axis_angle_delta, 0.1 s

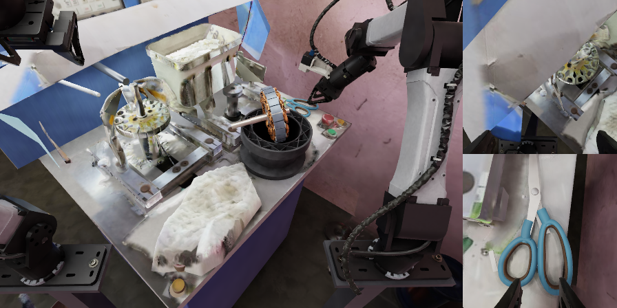R 484 -280 47, 31 45 -84, 84 -55 1, 36. L 192 256 315, 46 2 -89, 1 -100 -2, 93. Camera -204 -16 506, 70 -2 -71, -2 -100 1

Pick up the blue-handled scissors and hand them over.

right position: -0.3 0.5 -0.1; rotation: 0.58 0.54 0.60 1.6; gripper: 3.6
